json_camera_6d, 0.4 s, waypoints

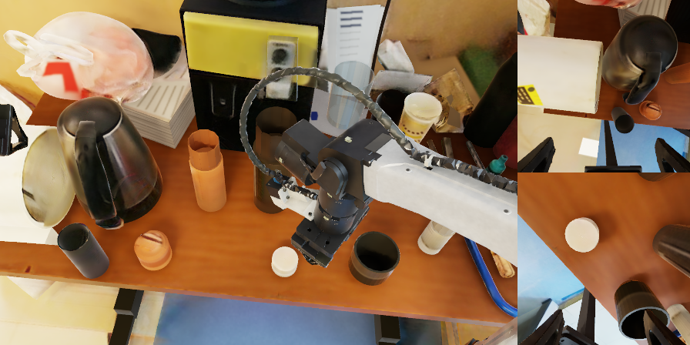R 108 113 676, 0 54 84, 63 -65 43, 75. L -364 -42 550, 0 14 99, 100 -1 0, 93. Camera 735, 1 -59 -81
{"right": {"position": [0.108, 0.113, 0.676], "rotation": [-0.780, -0.526, 0.339, 0.626, -0.653, 0.425], "gripper": 0.075}, "left": {"position": [-0.364, -0.042, 0.550], "rotation": [-0.012, -0.990, 0.141, 1.000, -0.012, 0.000], "gripper": 0.093}}

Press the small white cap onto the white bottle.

{"right": {"position": [0.051, 0.140, 0.733], "rotation": [-0.824, -0.460, 0.331, 0.567, -0.664, 0.488], "gripper": 0.074}, "left": {"position": [-0.364, -0.042, 0.550], "rotation": [-0.012, -0.990, 0.141, 1.000, -0.012, 0.000], "gripper": 0.093}}
